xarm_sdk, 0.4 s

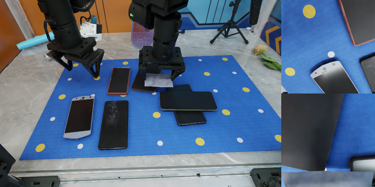R 297 -31 64, 12 5 -99, -4 -100 -6, 78. L 285 186 110, 8 -3 -100, -43 -90 0, 90. Camera -108 26 392, 72 0 -70, -3 -100 -3
right.set_servo_cartesian([297.2, -31.3, 63.8, -176.6, -6.5, -2.4])
right.set_gripper_position(707)
left.set_servo_cartesian([285.3, 186.2, 109.9, -179.7, -4.8, -25.3])
left.set_gripper_position(813)

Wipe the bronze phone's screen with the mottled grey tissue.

right.set_servo_cartesian([310.2, 1.0, 68.2, -177.0, -7.4, -15.2])
right.set_gripper_position(606)
left.set_servo_cartesian([284.5, 186.2, 106.0, -179.8, -4.0, -25.3])
left.set_gripper_position(804)
